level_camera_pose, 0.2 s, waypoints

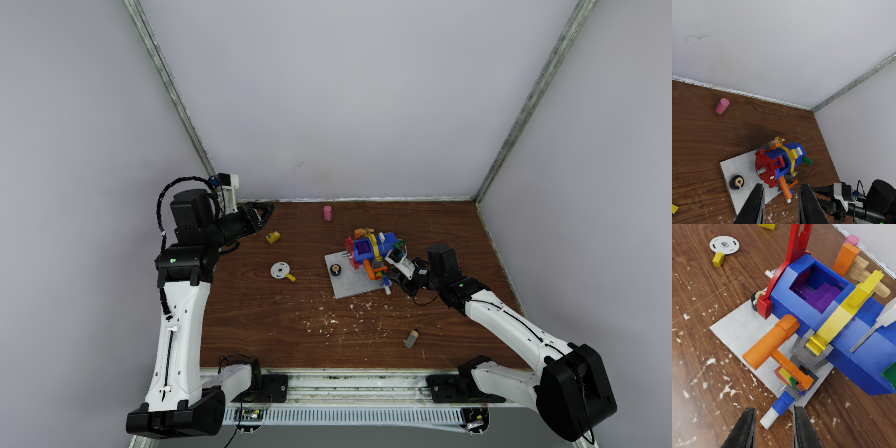R 164 748 418, -62 60 50, 56 -11 82, 26. L -178 481 449, 54 32 78, 74 -62 -26, 25. Camera 910, -1 77 64, 100 2 0
R541687354438560550556489582026 L455620362554532578574438474025

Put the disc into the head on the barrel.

R541687354438560550555489583026 L457628363546551573565425512024
